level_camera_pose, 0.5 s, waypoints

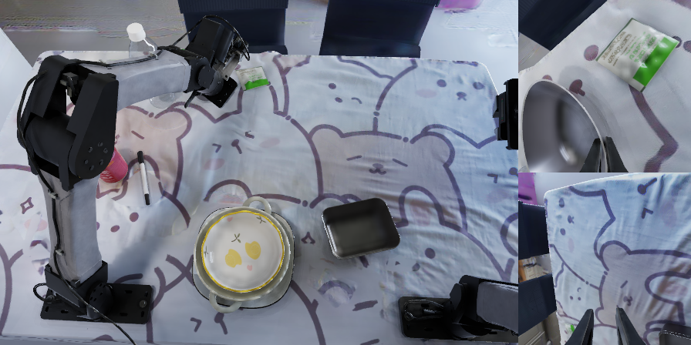R 392 507 354, 13 89 45, 1 45 -89, 23. L -112 674 583, 6 83 56, 79 31 -54, 6. Camera 720, -2 89 46, 100 2 0
R598627338513589545501545411023 L472669396506583556579531446006

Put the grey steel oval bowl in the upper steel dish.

R598627338513588545501545411024 L500655354533583545544528415000
